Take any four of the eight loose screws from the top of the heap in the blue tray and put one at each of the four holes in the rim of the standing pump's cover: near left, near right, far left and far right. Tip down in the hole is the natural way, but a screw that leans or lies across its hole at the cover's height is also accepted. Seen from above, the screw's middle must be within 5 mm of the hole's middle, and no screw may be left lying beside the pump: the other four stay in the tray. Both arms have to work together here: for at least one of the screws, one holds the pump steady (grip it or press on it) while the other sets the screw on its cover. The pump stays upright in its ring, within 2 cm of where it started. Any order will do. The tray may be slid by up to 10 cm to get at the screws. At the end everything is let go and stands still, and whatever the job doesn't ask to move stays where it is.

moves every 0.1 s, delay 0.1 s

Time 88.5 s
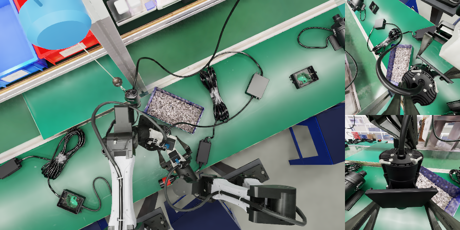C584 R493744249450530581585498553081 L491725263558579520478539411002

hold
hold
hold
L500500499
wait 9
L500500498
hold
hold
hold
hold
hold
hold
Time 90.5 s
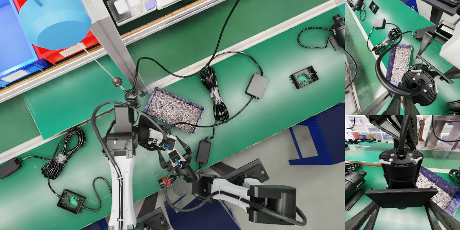C584 R493744249450530581585498553081 L491725263558579520478539411002

L500498499500500500514
L500498499500500500509
L500496498500500500507
L499496497
L498494497
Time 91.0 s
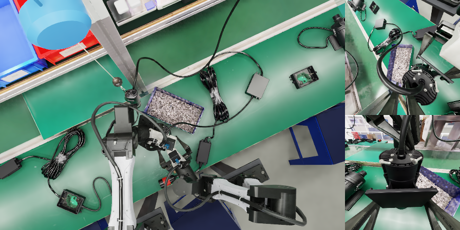C584 R493744249450530581585498553081 L491724263558579521478540411011

L497491497
L494487495500500501500
L492483494499499501500
L484481490498498501500
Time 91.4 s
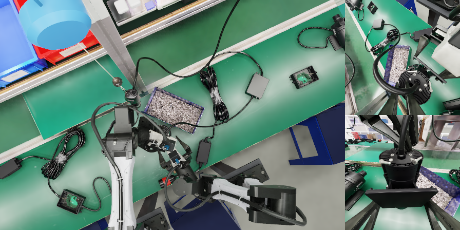C584 R493744249450530581585498553081 L491724261558579517478535409012

L477481486497497501500
L476485481496497501500
L478487478496497502500
L489488480495498501500
